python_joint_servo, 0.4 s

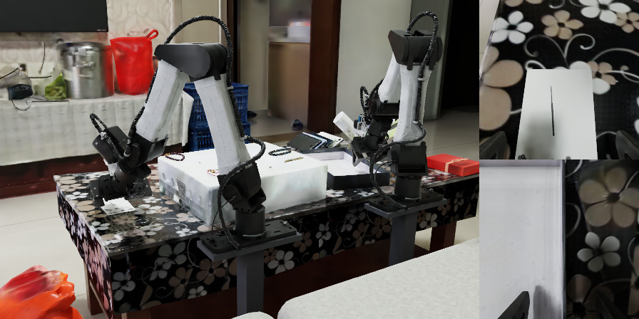R joints -27 89 35 -4 -6 -11, 309 -368 31, 52 -15 -84, -26 -97 1, 57. L joints 36 106 42 17 25 23, 368 413 22, 74 2 -67, 5 -100 3, 94. Camera -813 697 447, 85 -46 -26, -48 -88 0
right.servo_j([-0.477, 1.560, 0.616, -0.065, -0.102, -0.185])
right.gripper.move(0.057)
left.servo_j([0.637, 1.857, 0.728, 0.297, 0.442, 0.404])
left.gripper.move(0.094)

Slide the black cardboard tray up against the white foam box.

right.servo_j([-0.481, 1.566, 0.612, -0.031, -0.126, -0.174])
right.gripper.move(0.056)
left.servo_j([0.643, 1.870, 0.723, 0.341, 0.466, 0.414])
